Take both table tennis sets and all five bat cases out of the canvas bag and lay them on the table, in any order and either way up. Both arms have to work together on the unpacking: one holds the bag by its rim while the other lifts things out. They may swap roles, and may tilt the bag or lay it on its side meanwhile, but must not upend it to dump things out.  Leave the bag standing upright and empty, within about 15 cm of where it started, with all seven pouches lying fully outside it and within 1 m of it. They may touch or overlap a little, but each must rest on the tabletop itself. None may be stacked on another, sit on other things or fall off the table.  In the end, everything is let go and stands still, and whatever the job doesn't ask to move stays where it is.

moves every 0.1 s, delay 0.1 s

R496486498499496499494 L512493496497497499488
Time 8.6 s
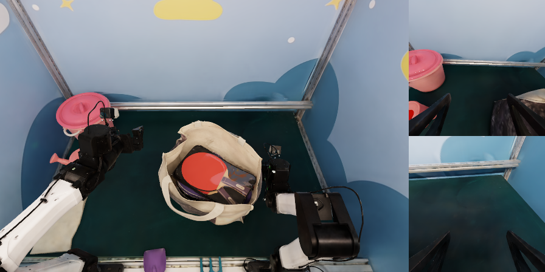C550 R567699380512544589599499487097 L436646378513532594599488491097

R493471497498492498494 L523485492495495499488
R490456497497489498500 L532477489493492498493
R492461501499491498500 L521480491495491498500
R491467498496490498494 L514486490492488499487
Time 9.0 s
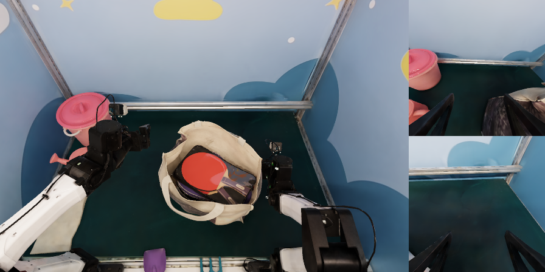C550 R565686380506542590600498494091 L447639376514535593599485491086

R490476493492489497494 L514491488490487500487
R489467492491488497500 L521487487489486500493
R491467496495490498500 L516490488492489499500
R490466495495490498494 L509494485491487500487
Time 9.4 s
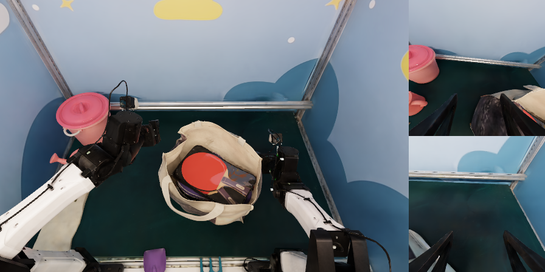C550 R562676379498546589600496505086 L457634373508542590599483499074

R490471492493489497494 L506498481490486501487
R489463491493487497500 L512493478490486500493
R491466493496490498500 L509496480492489501500
R490465492496489498493 L502501476493489502500
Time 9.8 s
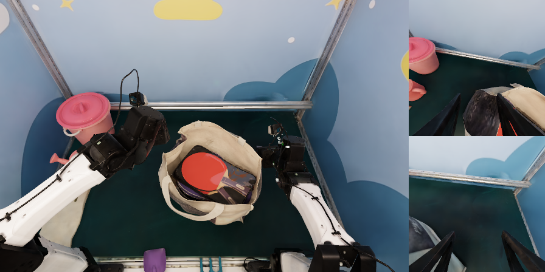C550 R559666378490550586599494515081 L464630368503549587598480508062

R489467490494488498493 L499505471494489503500
R488459491494487498500 L504503466495491503500
R485465493496488499500 L501502473497492502500
R485470492495488499494 L496504472497492503500
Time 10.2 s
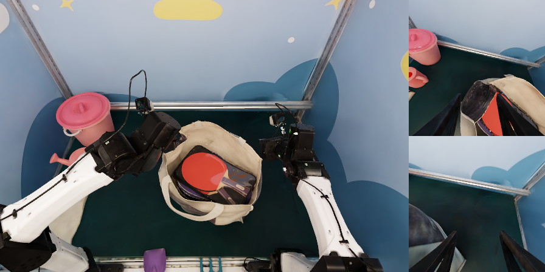C550 R557652377484551584597491524074 L469630359500554584597481512062

R486476490492487498494 L494507467497491503500
R485466491492486498500 L498506459498492503500
R488470492495489498500 L496505468499493503500
R489472489494489498493 L493506469499492503500
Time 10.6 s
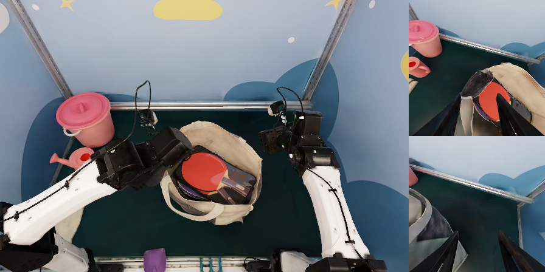C550 R554641376476554580593490535069 L472632348498557582597481515062

R488476487492488498493 L492505467499491503500
R487469488492486498500 L495505461499491503500
R490477489494489499500 L494504470500493504500
R485486477493487498500 L488502485501493505500
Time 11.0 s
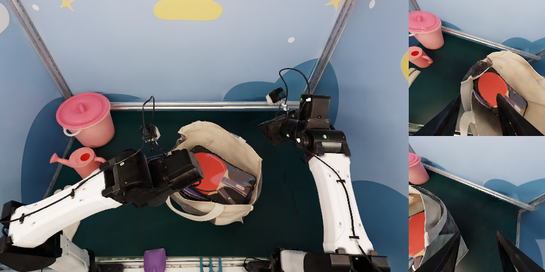C550 R551631374469557576589489545062 L475634337497560580596480519062

R481495468491484498500 L484499497502493505500
R481495470492485498500 L486496501503495504500
R482499471493486498500 L489496502503496504500
R483506473494487498500 L490497502503497505500
